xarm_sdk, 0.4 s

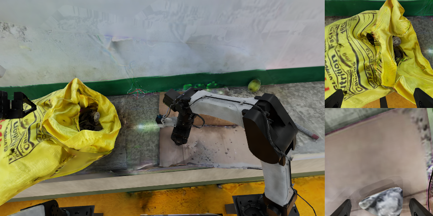R 286 -88 19, -13 8 -99, 91 -38 -15, 76. L 273 401 317, 48 -1 -88, 0 -100 1, 95. Camera 4 -2 692, 54 -2 -84, -6 -100 -2
right.set_servo_cartesian([286.0, -88.5, 19.2, -171.5, -1.3, 67.4])
right.set_gripper_position(686)
left.set_servo_cartesian([273.3, 401.5, 317.5, 179.3, -28.4, 0.6])
left.set_gripper_position(850)

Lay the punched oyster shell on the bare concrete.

right.set_servo_cartesian([286.8, -87.2, 15.2, -171.9, -2.2, 67.4])
right.set_gripper_position(568)
